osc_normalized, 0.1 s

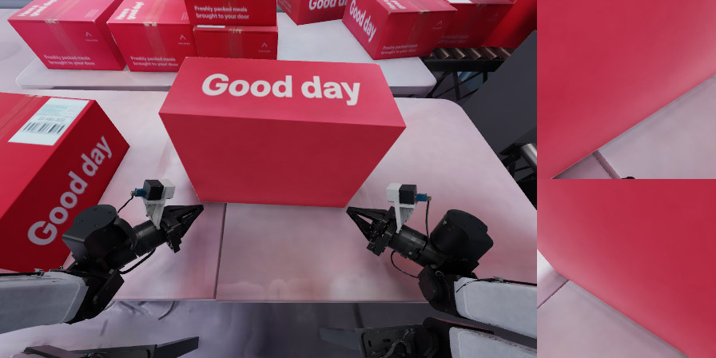R 266 -225 97, 68 71 -20, 62 -70 -37, 0. L 293 129 89, 61 -75 -27, -71 -66 25, 0. Camera 69 -4 555, 54 -6 -84, -6 -100 3

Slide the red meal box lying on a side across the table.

[0.017, 0.018, 0.002, -0.012, -0.019, -0.005, 1.00, 0.011, -0.020, -0.004, 0.001, -0.012, -0.012, 1.00]
